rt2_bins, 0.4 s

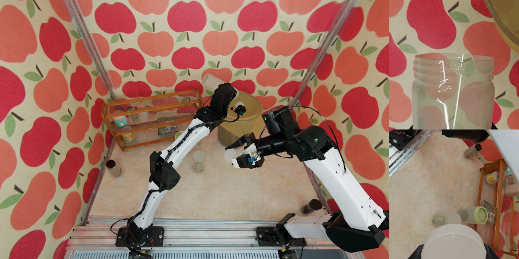R 185 -59 376, 12 77 -63, 70 39 60, 54. L 520 -69 404, 97 -23 -12, 2 52 -86, 54. Camera -134 72 883, 65 0 -76, 0 -100 0

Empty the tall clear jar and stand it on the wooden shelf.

0 128 128 128 128 128 128 152 127 128 128 128 128 127 159
